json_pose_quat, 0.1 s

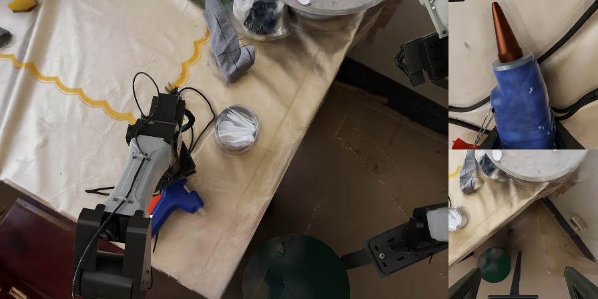R 276 -354 312, 46 0 -89, 1 -100 0, 92. L 322 108 15, -3 1 -100, 6 -100 -1, 50. Camera 42 103 1055, 27 -11 -96, -39 -92 0
{"right": {"position": [0.276, -0.354, 0.312], "rotation": [0.000, -0.972, -0.003, -0.237], "gripper": 0.092}, "left": {"position": [0.322, 0.108, 0.015], "rotation": [0.004, -0.999, -0.029, 0.013], "gripper": 0.050}}

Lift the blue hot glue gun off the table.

{"left": {"position": [0.323, 0.108, 0.017], "rotation": [0.004, -0.999, -0.030, 0.010], "gripper": 0.009}}
